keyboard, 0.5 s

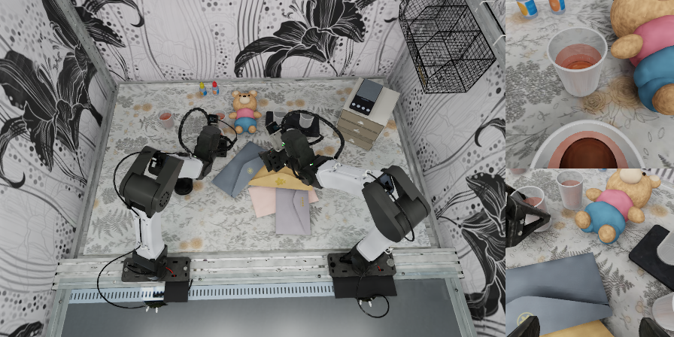R 54 883 530, -48 59 64, 80 0 60, 76. L -134 950 616, 11 58 81, 99 -1 -13, 49. Camera 995, 0 89 46, 100 0 0

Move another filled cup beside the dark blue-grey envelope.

L> s1 x2
